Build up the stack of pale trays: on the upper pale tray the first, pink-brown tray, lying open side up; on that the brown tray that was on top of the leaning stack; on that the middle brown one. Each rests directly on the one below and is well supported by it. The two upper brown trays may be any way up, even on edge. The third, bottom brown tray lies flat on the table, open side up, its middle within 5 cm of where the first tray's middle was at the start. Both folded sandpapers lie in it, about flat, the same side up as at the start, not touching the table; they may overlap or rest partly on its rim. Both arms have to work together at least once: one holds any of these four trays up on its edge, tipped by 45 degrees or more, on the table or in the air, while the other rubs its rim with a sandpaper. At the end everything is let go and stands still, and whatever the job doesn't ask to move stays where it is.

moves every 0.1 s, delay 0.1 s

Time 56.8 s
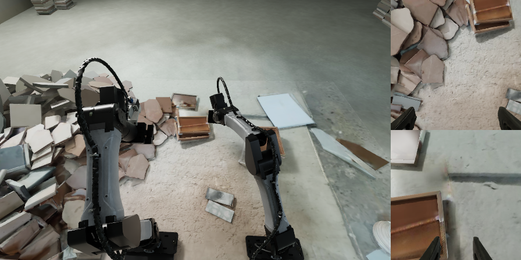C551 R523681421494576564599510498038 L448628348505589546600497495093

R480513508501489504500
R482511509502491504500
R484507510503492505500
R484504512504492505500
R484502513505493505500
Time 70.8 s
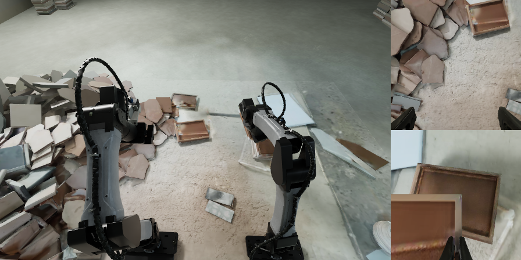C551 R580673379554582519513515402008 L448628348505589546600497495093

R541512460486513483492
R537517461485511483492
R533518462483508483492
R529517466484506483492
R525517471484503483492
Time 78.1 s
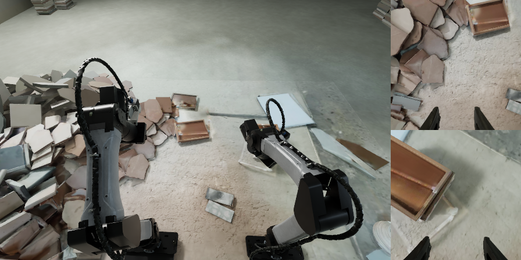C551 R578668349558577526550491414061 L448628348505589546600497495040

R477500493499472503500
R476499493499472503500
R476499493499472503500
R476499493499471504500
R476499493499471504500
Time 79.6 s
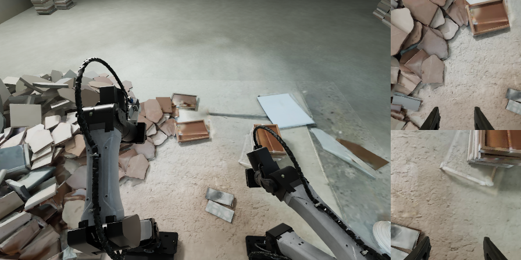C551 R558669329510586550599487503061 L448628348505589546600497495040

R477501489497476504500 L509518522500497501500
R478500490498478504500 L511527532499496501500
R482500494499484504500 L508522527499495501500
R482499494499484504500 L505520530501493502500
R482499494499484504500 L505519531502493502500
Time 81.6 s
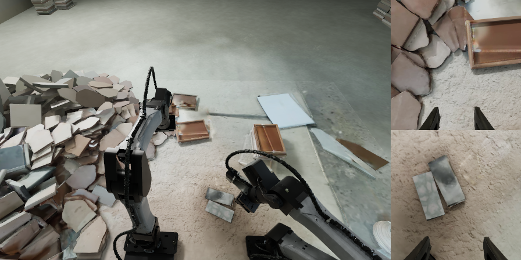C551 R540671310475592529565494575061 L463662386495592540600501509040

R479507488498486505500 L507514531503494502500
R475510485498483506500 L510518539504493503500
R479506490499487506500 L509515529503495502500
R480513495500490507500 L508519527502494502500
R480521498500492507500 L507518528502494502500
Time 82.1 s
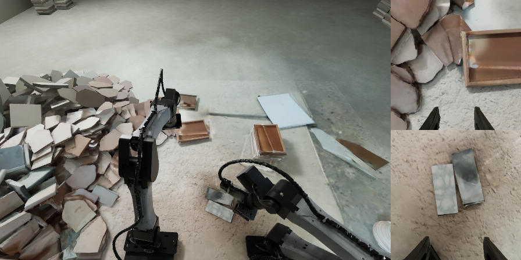C551 R536676303472594520552497586061 L467671396492592540599502514040

R480528496500491507500 L508520533503494503500
R480519499501493507500 L507519526502495503500
R480513505503496509500 L505520517501496503500
R482510508503498509500 L502516513502496502500
R484511507503499508500 L501515512502496502500
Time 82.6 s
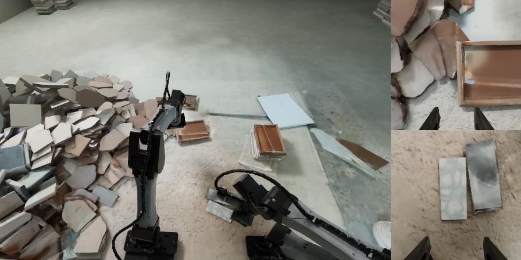C551 R534686300470594516545499589061 L469679404490592539598504518040

R485509507502499507500 L501515511502497502500
R486506507502499507500 L501515509501497502500
R486504507502499507500 L501513508501498502500
R487504506502499507500 L501511507501498502500
R487504506502499507500 L501511507501498502500
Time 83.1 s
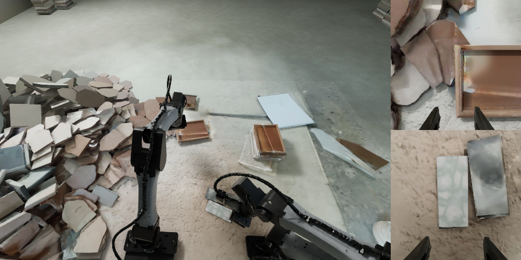C551 R534691301469594517544498590061 L470684406489591539598504519040

R488504505501500507500 L501512507501498502500
R488503505501500506500 L501512506501498502500
R488500505501500506500 L501509505501498502500
R488498505501500506500 L500506503
R489497505501500506500 L500505502
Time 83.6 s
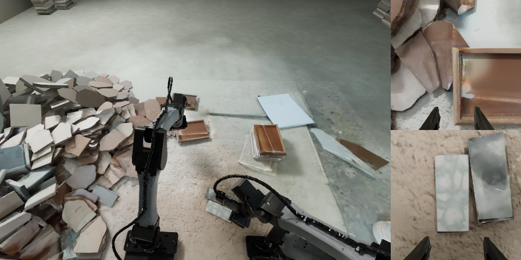C551 R533694301469593517544498590061 L470686408489591540598503520040

R489497504501500506500 L499506501
R491498503500500505500 L499506501
R493498502500500504500 L499506501
R496499501 L499505500
hold
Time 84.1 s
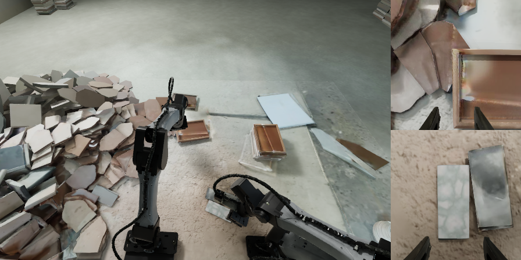C551 R531693302464592518543499590061 L470687408487591540598505521040

hold
hold
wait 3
R501506498 L500505503501501500500
R501512497 L499511506503502500500
R501516497499500499500 L498518507503502500500
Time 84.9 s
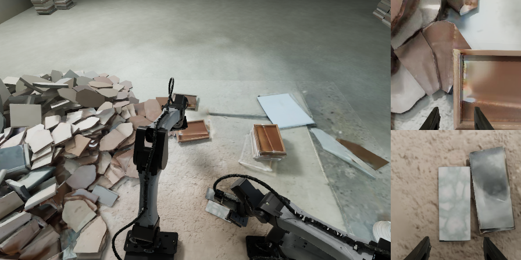C551 R531694302463591517543500590061 L470688409486590541598505521040

R499516498 L497524505502503501500
R497514501 L497524504
R497512502 L497522504
R496508504 L497519503
R496504504 L497513502
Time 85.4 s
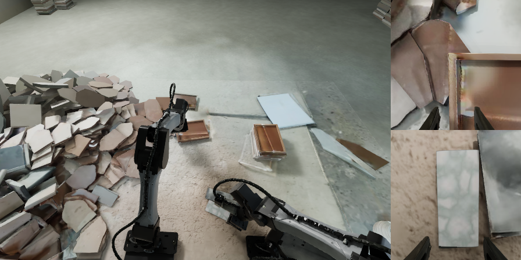C551 R532701300465592515544502590061 L471694411487589544598504520040

R496503504 L497513500
R497504503 L497513499
R498506502 L497515498
R498507502 L496517498
R498506502 L496516498
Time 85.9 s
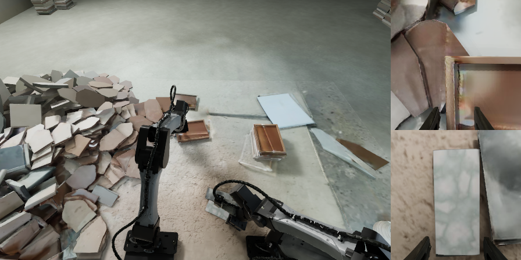C551 R531703300464592516544501590061 L471697412487588545598504520040

R499504501 L496513497
R501504499 L496510497
R502504497 L496508497
R503504497 L496507497
R503504497 L496508496
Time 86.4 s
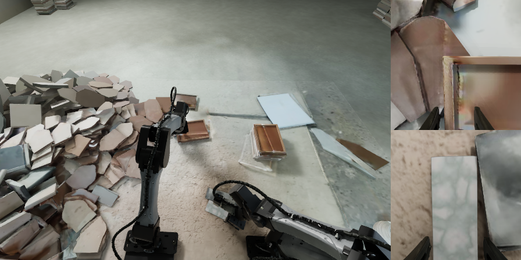C551 R530703302462591518544500590061 L471699412487588545598504520040

R503504497 L496508496
R503504497 L496507497
R504504497 L496506497
R504504497 L496506497
R504504497 L496506497
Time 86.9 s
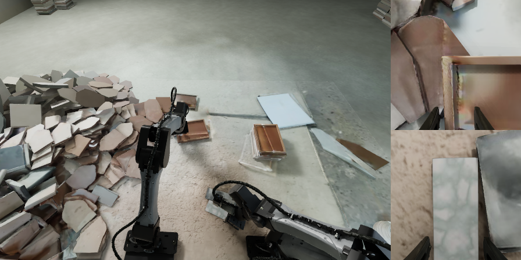C551 R530703302462591518543500590061 L471699412487588545598504519040

R504503497499500497460 L496504497498500500460
R505502497499500497460 L496503497498500500460
R505502497499500497460 L498503497498500499483
R505502497499501497460 L501503497498501499492
R505502497499501497460 L501502497498501499492
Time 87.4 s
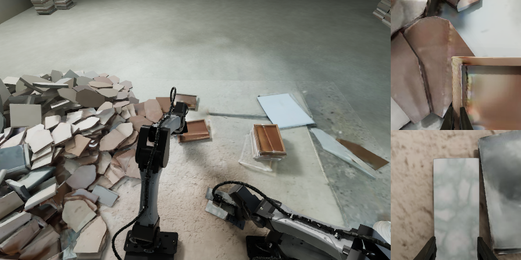C551 R529703301462591518543500590047 L469699412486588545598506520009

R505502497 L501501497498501499492
R505496497 L501496497
R505490497 L501491497500501499492
R504481498 L501486497
R505474498 L501480497502501500492
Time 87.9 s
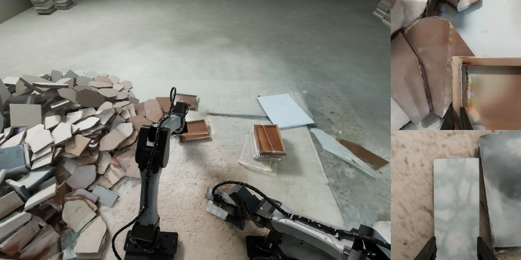C551 R530703301463591517544501590046 L469699412486588545598506520009

R502467501 L501471497
R499462504 L501462497
R499471504 L500463497
R499481503 L500463499
R500489502 L501463502503501499492
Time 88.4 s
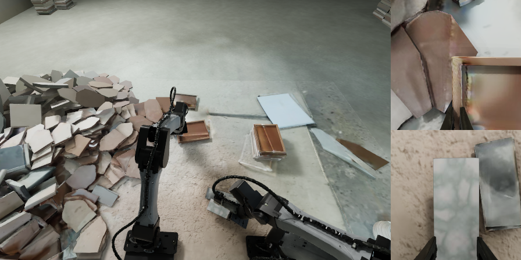C551 R531695300466593515544501590046 L469699410485589543598506520009

R498489504 L502464504504501499492
R496488506503500503490 L502464506505502499492
R495487507504500503490 L503464508506502499492
R495488507504500503490 L503465509507502499492
R496492505502500502490 L503468510508501499492
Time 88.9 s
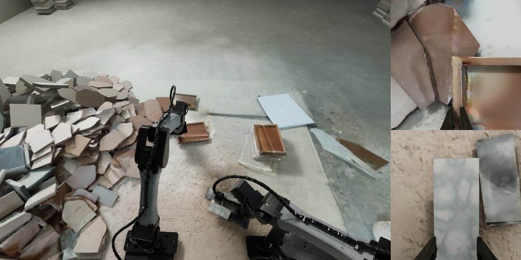C551 R531693300466593515544501590046 L469697408485591539598508519009

R498497503 L504473512508500497493
L505477515509499496492
L505482514508498496492
L505489511507498496492
L504495508505498497492
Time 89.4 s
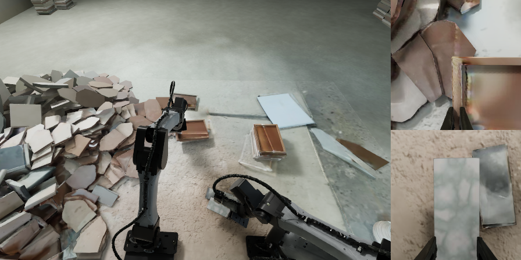C551 R531692300465592516544501590046 L468691409484589543598509517009

L502499506503498498492
L501501503
L501502502
L501502501
L501503501
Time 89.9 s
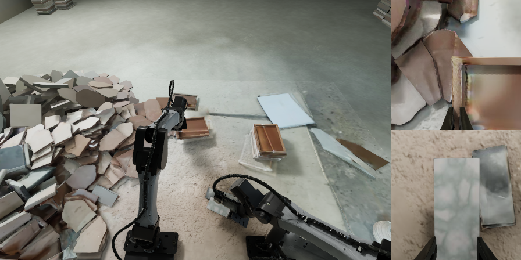C551 R531692301465592517544501590046 L469689411485588545598507519009

L501503501
L500503500
L500503500
L500503500
R508492502 L501490497502503499492
R516485503 L501478494504506498492
R523481503 L501476490508510496492
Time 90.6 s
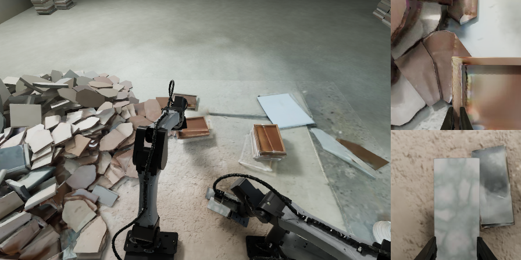C551 R531691301465592517544500590046 L469689411486587546598506519009

R525482498 L501477485510514495492
R524485496497496498490 L500484485513516494492
R522487495496496498490 L499491487514518494492
R519485501496497499490 L501495489516519494492
R517484507496498499490 L504494490517521493492
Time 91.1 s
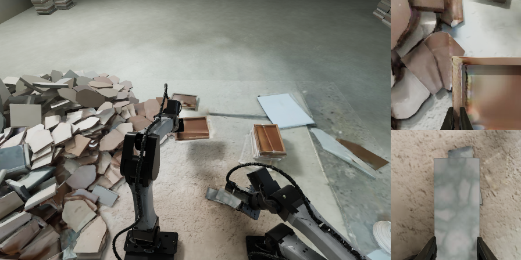C551 R540681306464591522548498588046 L469683404498582557600498506009

R510485518496501499490 L507490492519522492492
R504486525496503500490 L509486493521523491492
R500492519497502501490 L510485498519519492492
R498493524498505501490 L511485497519520492492
R496492529499507501490 L512486495520521491492
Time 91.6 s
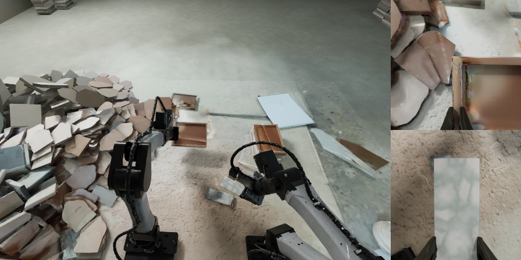C551 R544675316467592520552500586046 L468683398516572568599492486009

R495492527500507501490 L511489493517519492492
R496491532500509501490 L510490490516519492492
R497492534500512501490 L512489490518521491492
R498492531500511500490 L512489490516519492492
R499493534500512500490 L512489487517520491492
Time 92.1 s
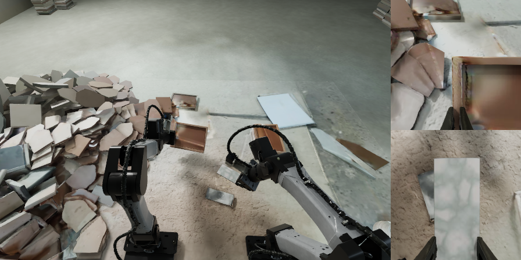C551 R541671328467592522557501582046 L468682396532559574594489468009

R499492535499513500490 L513488485518522491492
R500494530499511500490 L513490485516520492492
R500494533499512500490 L513491481516521492492
R500493534499513499490 L514493479517523491492
R500495530499512499490 L513497480514520492492
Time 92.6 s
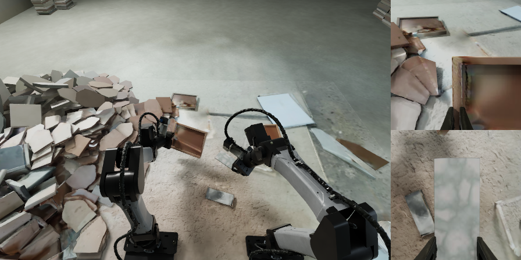C551 R539668341469591527566501575046 L468679393548543577587490452009

R500495532499512499490 L512501476513522491492
R500495533498513499490 L513507474513524491492
R500496525498510499490 L512513475508520492492
R500497525498511499490 L511517472507520492492
R500497525497511499490 L512516470508521492492
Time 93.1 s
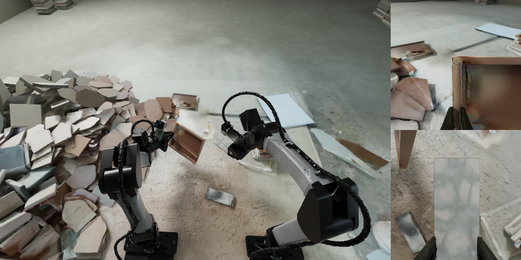C551 R537663355472591531574500568047 L468674390564524573576497435009

R486500519497510499490 L511523470507520492492
R473505506497507499490 L509531471504517493492
R470509493496505499490 L509533473500514494492
R465508492497504499490 L508531477497510495492
R465508495498506499490 L506530480494507495492
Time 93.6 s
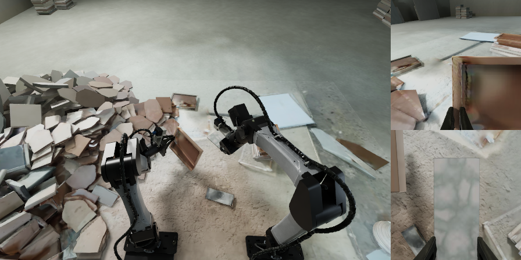C551 R528662359473591531577501564047 L470677386576511564564505423009

R468507497499506499490 L504530482492504496492
R465507497500505499490 L503533483489503495492
R467506499500506499490 L503534484488502495492
R468506500500506499490 L502535484487502495492
R479506501500505499490 L502534484486501495492
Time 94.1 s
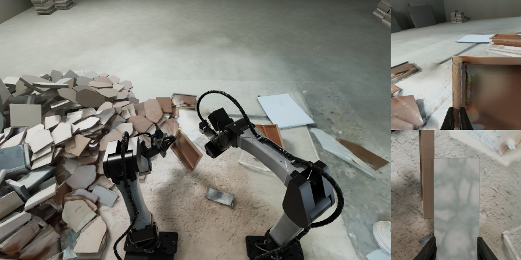C551 R513664356473592530577502564047 L471678385578507562561511421009

R485506501500506499490 L502531485486501495492
R487505501500505499490 L502529485485501495492
R485505501500504499490 L502530485485501495492
R485505500500503499490 L502531485484501495492
R489506501500504499490 L502531485485501495492
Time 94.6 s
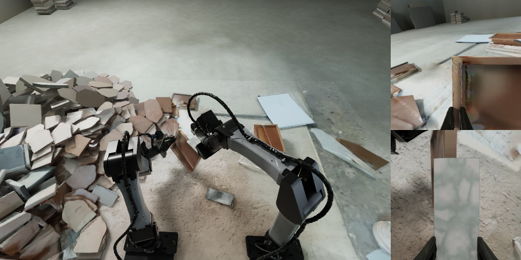C551 R505664355473591530578502563047 L471679385579507561560511421009

R491505501500504499490 L501528486486501496492
R492505502500504499490 L501520489489501497492
R491505502501503498490 L501509494494501498492
R491505501500503498490 L501502498
R493505501500503498490
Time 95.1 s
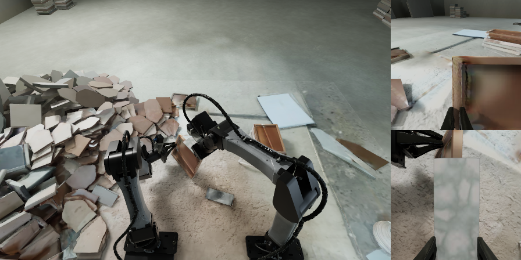C551 R501665354473591531578502562047 L471686381579511560561499420009

R497505501500503498490
R501506501500503498490
R502506501500503498490
R501506501500503498490
R501506501500502498490
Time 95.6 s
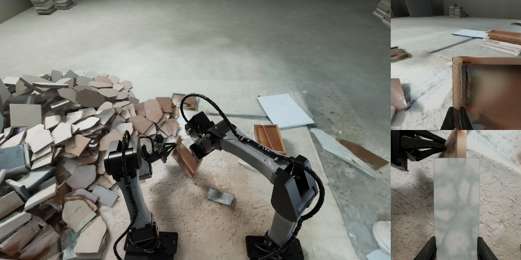C551 R500664354474591531579502562047 L471686381580511560560498420009

R501506500
R501505500
R501504500
R501503500
R500503499
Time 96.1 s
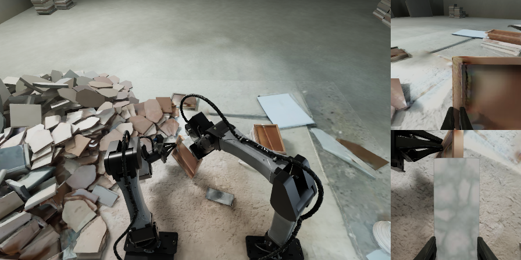C551 R500665355475591532580500561047 L471686381580511559560498420008

R500503499
R501502499
R501502499
hold
hold
hold
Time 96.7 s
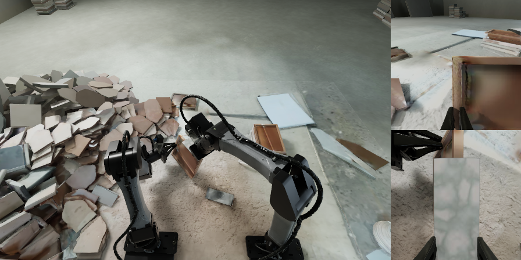C551 R500666355476592532580500561047 L471686381580511559560498420008

hold
R500503500
R499506499
R499507499
R498506499
R497506500
R497506500
R497507500
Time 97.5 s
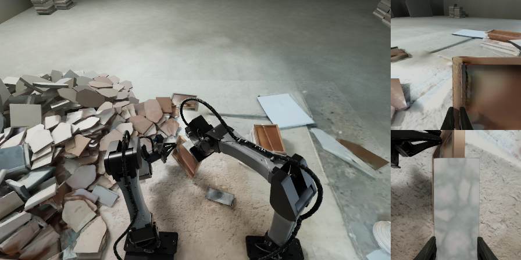C551 R500669354476592531579500561047 L471686381580511559560498420008

R497507500
R497506501
R498507501
R498509500
R499510499
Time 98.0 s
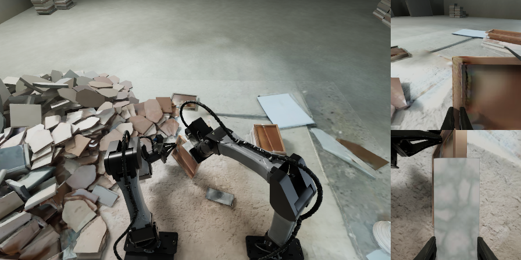C551 R499671354475591532579500561047 L471686381579511560560498420008

R500500500 L501498500
R500500500500500500490 L501497499
L502497499
L501497499
R497500503 L501497499
R495500507 L501497499
R488501516 L501497499
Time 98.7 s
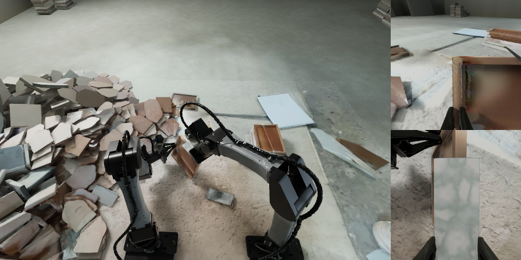C551 R499672355475591533579500561048 L471687381579512560561498421008

R482502524 L501497499
R479503529 L501498499
R479505529 L501498499
R484506524 L502498498
R489506517 L503498498
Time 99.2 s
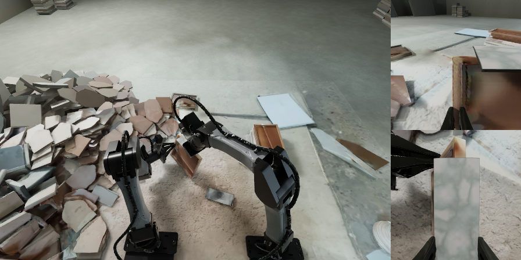C551 R491672364475591533579500561048 L470686381578512562562498422009

R498506505 L503498498
R503506497 L504498498
R511506486 L503498498
R519506476 L503498498
R525505468 L503498498
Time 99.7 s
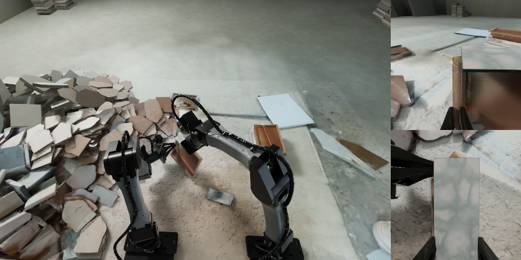C551 R490673365474590535579500561048 L471686381579512560561499421009

R529503464497500498490 L498498501
R527505468496500496490 L493500505499496500492
R526507472495501495490 L488501509498492500492
R516507484495501495490 L487503510498492501492
R510507492495501495490 L489503509498492501492
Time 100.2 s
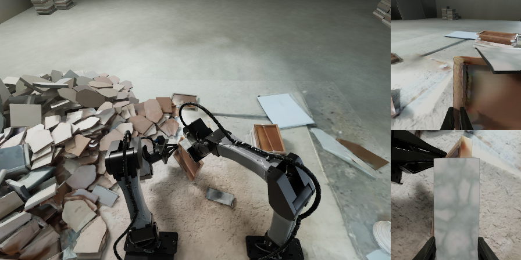C551 R496672357471588537579501561048 L474685379583509555555499416009

R502507503495501495490 L492503508498493501492
R494506512495500495490 L496503506498495501492
R488506520495500496490 L500502504
R484507523496500498490 L503501500
R487506518497500499490 L506498497502504500492
